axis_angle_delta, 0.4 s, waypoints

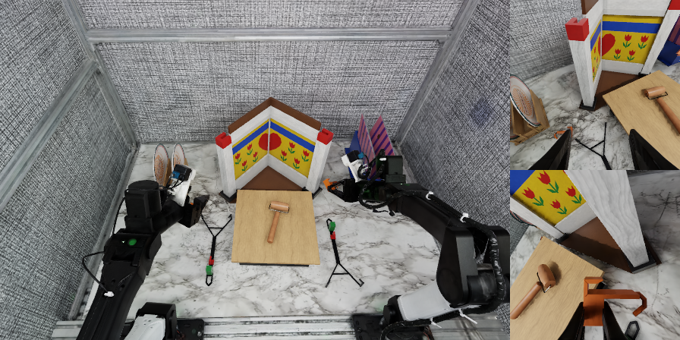R 372 -188 163, 49 68 -55, 46 -73 -50, 17. L 284 216 266, 79 -45 -42, -50 -87 -1, 56. Camera -151 66 873, 65 -1 -76, -2 -100 0

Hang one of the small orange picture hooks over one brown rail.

right position: 2.7 3.2 7.1; rotation: 0.79 0.00 -0.61 23.5; gripper: 0.2
left position: 0.0 0.0 0.0; gripper: 5.6
